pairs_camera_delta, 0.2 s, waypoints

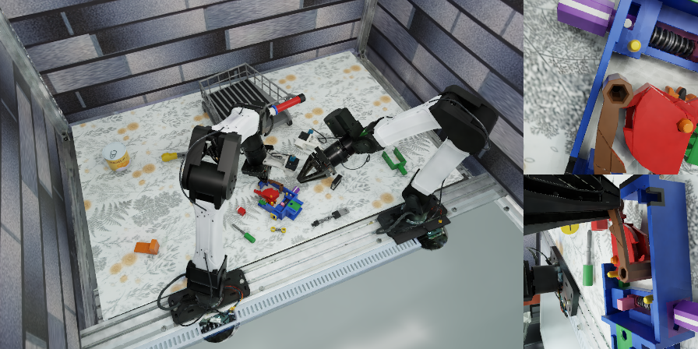R 114 11 1070, -80 59 13, 34 26 90, 20. L 9 11 1102, 24 64 73, -32 77 -56, 9. Camera 955, 0 -59 -81

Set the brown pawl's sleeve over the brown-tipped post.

R: position x=+0 y=+0 z=+0 rotation rx=-0.1 ry=+0.1 rz=+0.0 grip=-1 | L: position x=+0 y=+5 z=+6 rotation rx=-0.1 ry=-0.1 rz=-0.2 grip=-4
